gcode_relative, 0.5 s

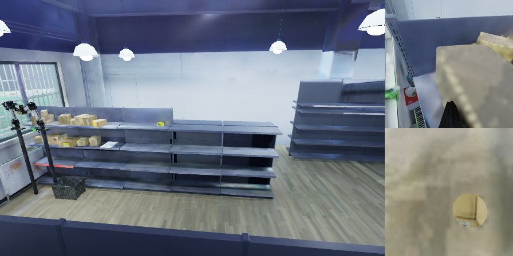R 268 271 265, 84 50 -22, 27 -3 96, 24. L 283 403 281, 82 -48 -30, -48 -87 9, 0. Camera -2938 -3084 1066, 95 10 -30, 10 -99 0

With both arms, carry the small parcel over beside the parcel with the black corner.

T1 G91 G1 X-17.0 Y-54.1 Z14.4 A-0.1 B0.7 C-4.0 S24.2
T2 G91 G1 X-14.8 Y-54.5 Z17.9 A0.6 B-0.8 C-3.5 S0.5
